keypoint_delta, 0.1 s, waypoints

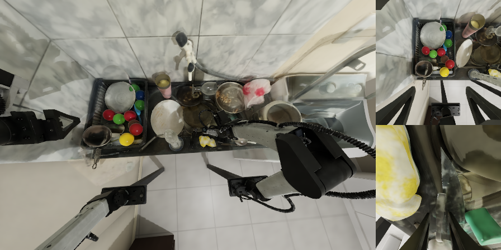R 217 666 120, 6 100 5, 21 -6 98, 33. L -351 285 87, -2 89 46, 100 -1 6, 94. Camera 666, 3 96 27, 100 -3 0

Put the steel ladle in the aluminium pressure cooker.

R499497503503498507501500485
